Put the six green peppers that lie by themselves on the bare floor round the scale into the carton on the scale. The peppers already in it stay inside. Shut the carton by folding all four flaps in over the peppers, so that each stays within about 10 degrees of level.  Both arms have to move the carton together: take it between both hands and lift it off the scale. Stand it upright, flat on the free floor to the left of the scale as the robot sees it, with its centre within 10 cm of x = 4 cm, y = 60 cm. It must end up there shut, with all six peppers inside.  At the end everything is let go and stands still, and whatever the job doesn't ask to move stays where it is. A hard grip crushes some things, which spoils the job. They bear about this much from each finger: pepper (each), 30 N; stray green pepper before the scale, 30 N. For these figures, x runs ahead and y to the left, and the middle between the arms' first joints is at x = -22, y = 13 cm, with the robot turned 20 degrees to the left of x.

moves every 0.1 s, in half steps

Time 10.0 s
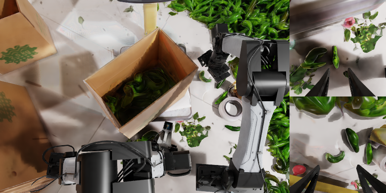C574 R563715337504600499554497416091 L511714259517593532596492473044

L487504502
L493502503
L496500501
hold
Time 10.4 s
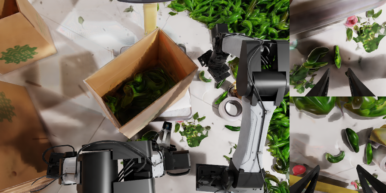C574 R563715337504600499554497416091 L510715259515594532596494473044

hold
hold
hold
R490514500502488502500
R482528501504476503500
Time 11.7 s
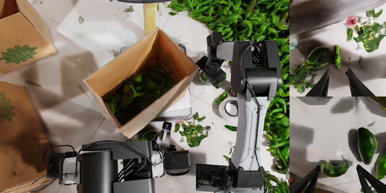C574 R562726336504600501562498422091 L509715259515594532596494473044

R491518504
R491516504
R491518502499496504495
R491518502499496504495
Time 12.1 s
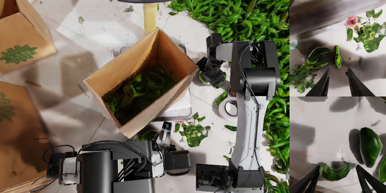C574 R562728336504600501563498422087 L509715259515594532596494473044

R491516504502496502493
R491514506502496502493
R491514504500496502493
R494514501500496502493
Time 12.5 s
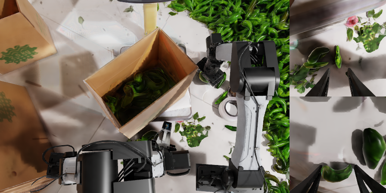C574 R562728337503600502563499422078 L509715259515594532596494473044

R494514499498498502493
R494514497498498502493
R495514495498498502493
R497512493498498500493
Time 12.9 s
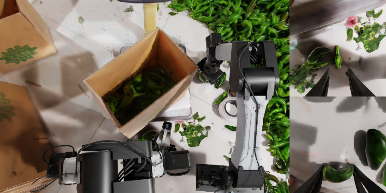C574 R561729338502600503563501422068 L509715259515594532596494473044

R498512491496498499493
R498512491496498499493
R500512492496498499493
R500512490496498499495
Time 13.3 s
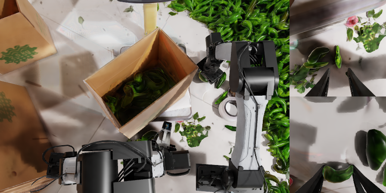C574 R561729338502600502564500423064 L509715259515594532596494473044

R500512490498498500495
R500512490498500500507
R498512489
R498512489
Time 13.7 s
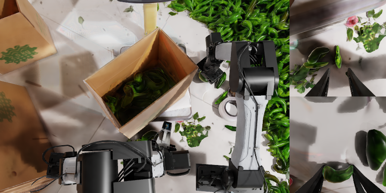C574 R561729338502600502564500423064 L509715259515594532596494473044

R500512490
R500512490
R496480489
R494446489
R486400487500500500500
R480356486504500503500
R473318505513502505500
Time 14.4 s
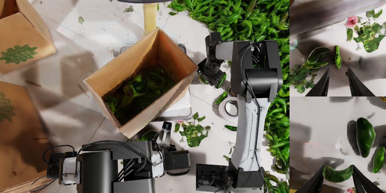C574 R559720334502600499565497424065 L509715259515593532596494473044

R480348521518502503500
R475356512515504505500
R471364492509504506500
R465346483509506508500
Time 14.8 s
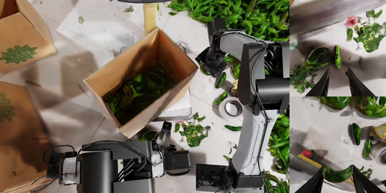C574 R556702336502600505565503424065 L509715259515593532596494473044

R459322488515506509500
R469358494515506509500
R471360492513506508500
R469358490513506508500
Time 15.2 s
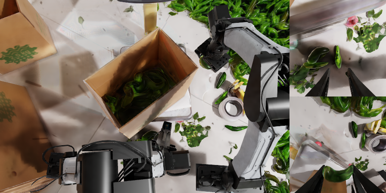C574 R552684335500600509565507424065 L509715259515593532596494473044

R465332493517506509500
R469352500519506510500
R470344498521506510500
R470348488517506509500
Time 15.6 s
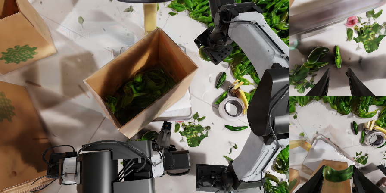C574 R548667336498599515564513424065 L509715259515593532596494473044

R461332482516506511500
R468360486517504509500
R467352482519504510500
R461354470515506509500
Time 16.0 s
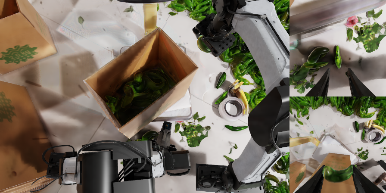C574 R542650335496598520563518425065 L509715259515593532596494473044

R449338468516506511500
R459368472517504509500
R453380459515504509500
R446388449513506508500
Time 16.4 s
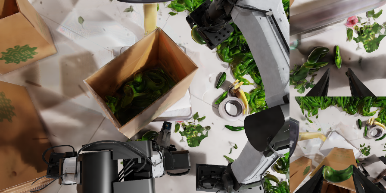C574 R534635333493597524563523426065 L509715259515593532596494473044

R439398454513506507500
R449414460515506507500
R472440466511508504500
R487450471510510502500
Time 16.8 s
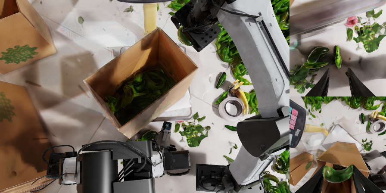C574 R524629329491596525564525427065 L509715259515593532596494473044

R492446478512508502500
R492444480513506505500
R491444484515506505500
R493446484515506505500
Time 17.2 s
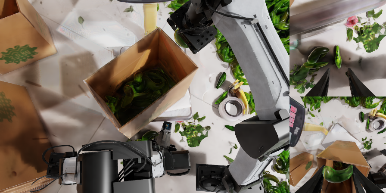C574 R522628327492597525563524426065 L509715259515593532596494473044

R491444484515506505500
R492444486515506505500
R500444490515506505500
R504446491515506505500
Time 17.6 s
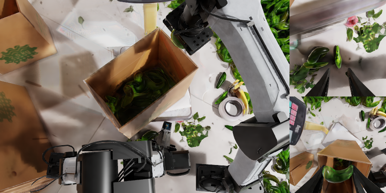C574 R519627326492596525563524426065 L509715259515593532596494473044

R508450491515504505500
R507452493515504505500
R508452491515504505500
R508452491513504505500
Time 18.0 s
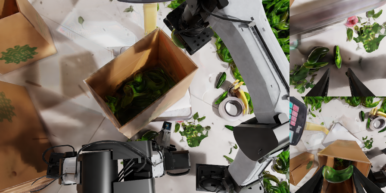C574 R520625326492596527562526426065 L509715259515593532596494473044

R505456493513504505500
R503470496509502504500
R500486500
R499496504
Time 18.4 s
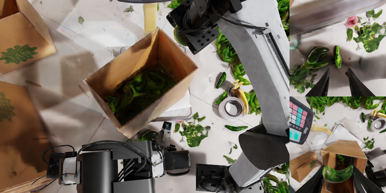C574 R521621325491595531561530426065 L509715259515593532596494473044

R497502504
R497502504
R497502504
R499502504
hold
